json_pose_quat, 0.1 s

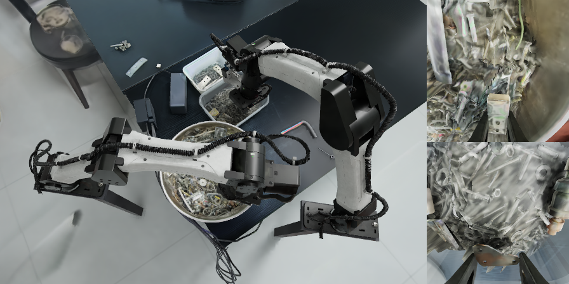R 300 -91 51, 0 0 -100, 72 -69 0, 47. L 20 -94 94, 0 -2 -100, -15 -99 2, 20. Camera -118 -46 770, 37 5 -93, 14 -99 0
{"right": {"position": [0.300, -0.091, 0.051], "rotation": [0.002, -0.919, -0.393, 0.001], "gripper": 0.047}, "left": {"position": [0.020, -0.094, 0.094], "rotation": [0.009, 0.997, -0.078, 0.000], "gripper": 0.020}}

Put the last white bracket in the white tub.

{"right": {"position": [0.299, -0.092, 0.057], "rotation": [0.003, -0.919, -0.393, -0.005], "gripper": 0.059}, "left": {"position": [0.022, -0.091, 0.125], "rotation": [0.042, 0.996, -0.077, 0.003], "gripper": 0.000}}
